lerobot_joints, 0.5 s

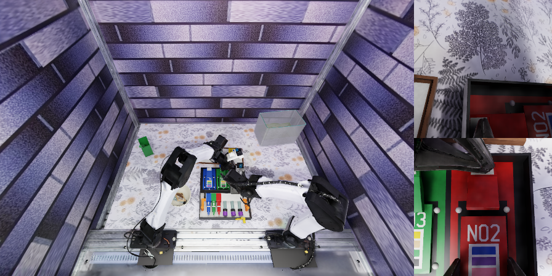R joints 54 89 46 -29 24 50, 239 -99 48, 51 -2 -86, -2 -100 1, 43. L joints -36 133 96 -29 48 37, 339 -97 43, -20 -76 -62, -96 3 27, 0. Camera -143 68 886, 65 0 -76, 0 -100 0
{"right_j1.pos": 54.1, "right_j2.pos": 88.7, "right_j3.pos": 46.1, "right_j4.pos": -28.7, "right_j5.pos": 24.5, "right_j6.pos": 50.3, "right_grip.pos": 45, "left_j1.pos": -36.2, "left_j2.pos": 133.0, "left_j3.pos": 96.0, "left_j4.pos": -28.5, "left_j5.pos": 47.6, "left_j6.pos": 36.8, "left_grip.pos": 0}

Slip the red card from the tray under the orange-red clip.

{"right_j1.pos": 52.4, "right_j2.pos": 90.0, "right_j3.pos": 47.1, "right_j4.pos": -27.6, "right_j5.pos": 23.8, "right_j6.pos": 48.5, "right_grip.pos": 34, "left_j1.pos": -36.3, "left_j2.pos": 133.6, "left_j3.pos": 96.1, "left_j4.pos": -30.2, "left_j5.pos": 46.7, "left_j6.pos": 37.1, "left_grip.pos": 0}
